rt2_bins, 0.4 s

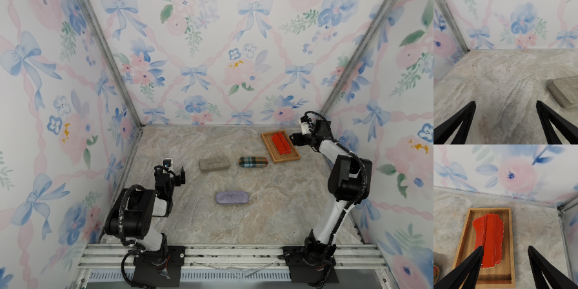R 558 -373 114, 75 15 -64, 19 -98 1, 70. L 367 298 71, 95 3 -31, 2 -100 -2, 93. Camera -126 88 875, 63 -1 -77, 0 -100 2

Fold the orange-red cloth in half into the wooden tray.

0 130 128 127 128 127 128 62 128 128 128 128 128 128 0
